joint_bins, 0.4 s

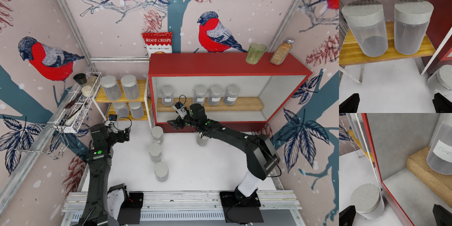R joints 36 100 71 5 -18 -7, 397 40 231, 54 75 -39, 81 -58 0, 91. L joints 16 50 42 -21 21 11, 310 330 244, 88 -12 -46, -13 -99 0, 92. Camera -123 66 883, 65 0 -76, -1 -100 0

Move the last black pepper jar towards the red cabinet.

125 120 93 146 81 105 255 126 132 130 128 119 124 255
